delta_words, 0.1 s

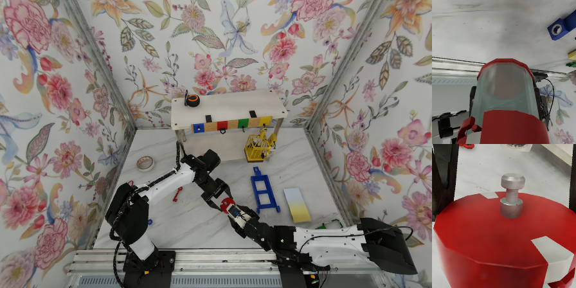R 68 772 270, -54 47 70, 66 -28 70, 52. L 30 724 290, 61 70 -36, 69 -26 68, 61. Camera 878, -1 77 64, 100 1 0

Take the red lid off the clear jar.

R left 2 up 3 tipleft 1 close 41 L left 2 up 1 near 1 tipnear 5 ccw 9 tipleft 2 close 41
